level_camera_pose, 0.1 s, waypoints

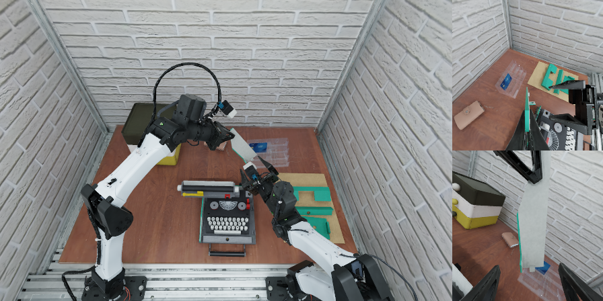R 100 668 468, -41 3 91, 79 -49 37, 74. L 22 567 521, 80 51 33, 42 -7 -90, 4. Camera 905, 1 78 63, 100 -1 0
R525667367459503591579451537074 L506642380580551533542493410004

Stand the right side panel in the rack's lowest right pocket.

R525667367459502591580452537074 L506643380579552531541492409000
